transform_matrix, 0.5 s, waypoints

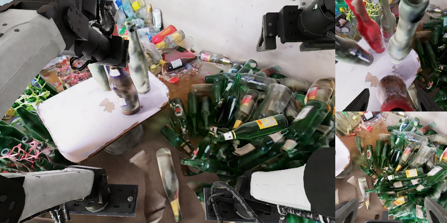R 276 -239 590, 49 1 -87, 3 -100 0, 94. L 328 168 511, 63 -9 -77, -14 -99 0, 68. Camera -83 -1 832, 58 3 -81, 4 -100 -1
right matrix: 0.871 0.031 0.490 0.276 0.028 -1.000 0.013 -0.239 0.491 0.003 -0.871 0.590; gripper: 0.094
left matrix: 0.764 -0.141 0.630 0.328 -0.107 -0.990 -0.091 0.168 0.636 0.002 -0.772 0.511; gripper: 0.068

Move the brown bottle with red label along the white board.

right matrix: 0.871 0.031 0.491 0.276 0.029 -1.000 0.013 -0.239 0.491 0.003 -0.871 0.590
left matrix: 0.771 -0.140 0.622 0.330 -0.108 -0.990 -0.089 0.167 0.628 0.002 -0.778 0.508; gripper: 0.065
